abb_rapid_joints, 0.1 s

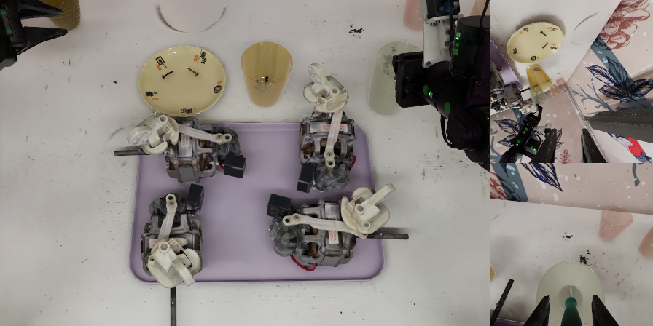R joints 7 92 51 8 -2 -2, 455 -252 141, 82 11 -56, 14 -99 1, 38. L joints 9 102 85 -36 49 -100, 456 250 223, 50 -68 -54, 85 25 47, 22. Camera -2 1 728, 44 -1 -90, -1 -100 0
T_ROB_R: MoveAbsJ [6.6,91.8,51.0,8.0,-1.6,-1.8], vmax, fine, tool0;
T_ROB_R: g_MoveTo 38.0;
T_ROB_L: MoveAbsJ [8.9,101.9,85.3,-36.4,49.1,-100.3], vmax, fine, tool0;
T_ROB_L: g_MoveTo 21.9;

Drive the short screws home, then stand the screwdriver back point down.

T_ROB_R: g_MoveTo 38.3;
T_ROB_L: g_MoveTo 22.1;
